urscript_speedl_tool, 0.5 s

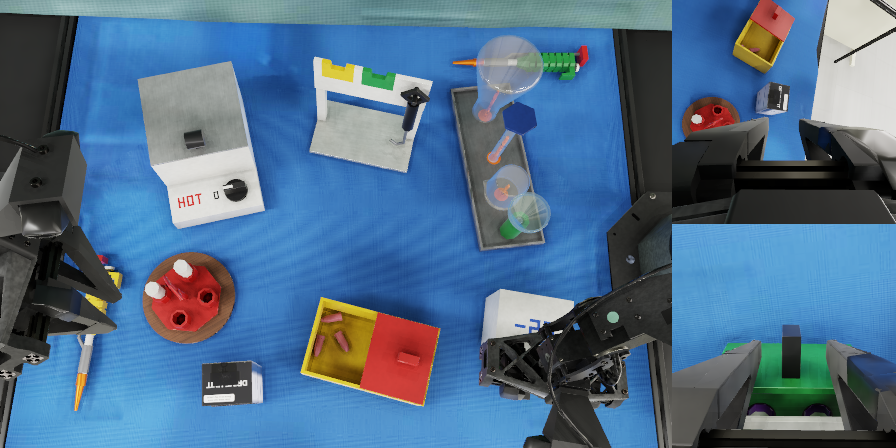R 236 754 6, -5 96 -26, -99 -1 16, 35. L -194 524 74, 56 79 -26, 15 -40 -90, 26. Camera 819, 1 96 27, 100 -1 0

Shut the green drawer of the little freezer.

speedl(in_tool([-0.024, 0.001, -0.007, 0.00, 0.00, 0.00]), a=5) # right
rq_move(120) # right
speedl(in_tool([0.000, 0.000, 0.000, 0.00, 0.00, 0.00]), a=5) # left
rq_move(158) # left
